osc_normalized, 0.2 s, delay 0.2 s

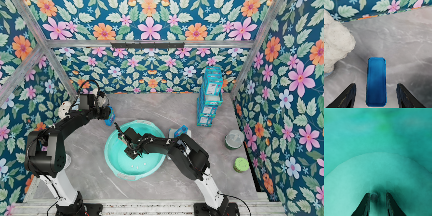R 300 104 22, 28 38 -88, 81 -59 0, 25. L 500 266 124, 68 -17 -71, -24 -97 0, 60. Camera -112 -61 905, 63 -1 -78, -1 -100 0

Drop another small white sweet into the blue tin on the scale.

[0.001, -0.005, 0.000, 0.000, 0.000, 0.000, 0.44, 0.000, 0.000, 0.000, 0.000, 0.000, 0.000, -0.29]
